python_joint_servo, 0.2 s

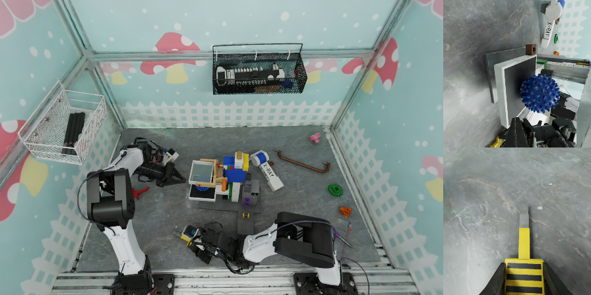R joints 76 115 47 32 9 6, 139 150 15, 34 73 -59, 91 -42 1, 40. L joints 5 111 80 -66 55 16, 346 196 119, 0 -82 -57, -10 -56 82, 0. Camera -121 48 892, 63 -1 -77, -1 -100 0
right.servo_j([1.326, 2.012, 0.827, 0.558, 0.155, 0.101])
right.gripper.move(0.040)
left.servo_j([0.083, 1.940, 1.396, -1.157, 0.960, 0.272])
left.gripper.move(0.000)

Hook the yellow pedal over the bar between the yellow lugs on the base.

right.servo_j([1.329, 1.918, 0.845, 0.441, 0.159, 0.114])
right.gripper.move(0.000)
